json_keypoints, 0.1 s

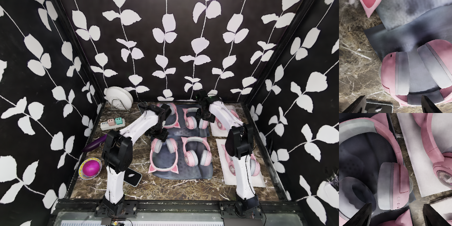R 491 -186 112, 29 -17 -94, -33 -94 7, 69. L 336 123 125, 2 6 -100, -34 -94 -7, 78. Camera -109 58 897, 64 -1 -77, 0 -100 2
{"right": {"points": [456.5, -165.2, 225.2, 505.9, -143.8, 109.1, 476.6, -227.3, 115.2]}, "left": {"points": [333.6, 115.7, 244.3, 319.4, 77.2, 121.4, 352.3, 169.3, 127.8]}}

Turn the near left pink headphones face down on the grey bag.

{"right": {"points": [456.7, -165.2, 225.2, 505.8, -143.8, 109.1, 476.6, -227.4, 115.2]}, "left": {"points": [335.0, 116.6, 228.5, 319.1, 78.1, 105.7, 353.7, 170.1, 111.8]}}
